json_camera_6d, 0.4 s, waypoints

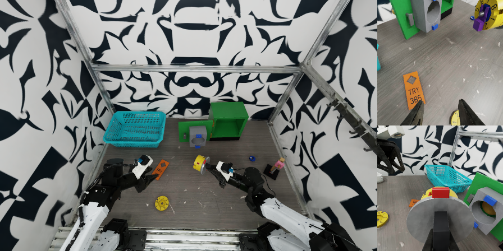R 95 191 711, -86 -32 40, 48 -78 41, 14. L -163 213 708, 65 -4 76, 65 53 -54, 45. Camera 873, 1 -65 -76
{"right": {"position": [0.095, 0.191, 0.711], "rotation": [-0.181, -0.538, -0.824, 0.475, -0.781, 0.405], "gripper": 0.014}, "left": {"position": [-0.163, 0.213, 0.708], "rotation": [0.379, -0.845, -0.376, 0.655, 0.533, -0.537], "gripper": 0.045}}

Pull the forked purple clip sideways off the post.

{"right": {"position": [0.075, 0.208, 0.658], "rotation": [0.051, -0.663, -0.747, 0.003, -0.748, 0.664], "gripper": 0.000}, "left": {"position": [-0.104, 0.219, 0.677], "rotation": [0.173, -0.674, -0.718, 0.217, 0.737, -0.640], "gripper": 0.044}}
